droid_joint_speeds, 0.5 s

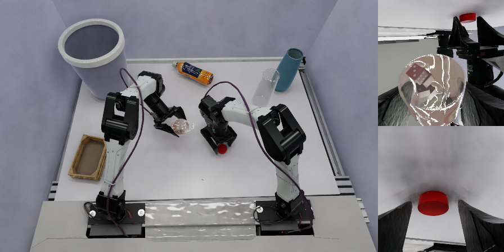R joints 37 116 79 -52 -1 7, 262 -100 13, -1 -1 -100, 50 -87 0, 64. L joints -17 135 107 -88 46 -51, 297 68 109, -51 -60 -62, 73 -68 6, 60. Camera -171 49 956, 50 -1 -87, -2 -100 0

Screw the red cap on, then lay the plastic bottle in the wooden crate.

[0.00, 0.00, 0.00, 0.00, 0.00, 0.00, 0.54, 0.00, 0.00, 0.00, 0.00, 0.00, 0.00, 0.35]
